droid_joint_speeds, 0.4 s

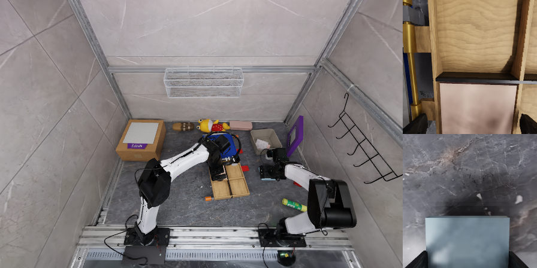R joints -2 87 41 -23 0 -2, 310 -314 35, 36 -1 -93, -1 -100 1, 75. L joints -47 113 97 -61 7 33, 277 -26 127, 6 -25 -97, -99 -15 -2, 93. Camera -122 54 892, 65 1 -76, 1 -100 0

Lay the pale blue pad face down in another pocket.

[-0.13, 0.10, 0.76, -0.68, -0.73, 0.76, 0.63, 0.01, -0.04, 0.26, -0.21, 0.02, -0.08, 0.00]
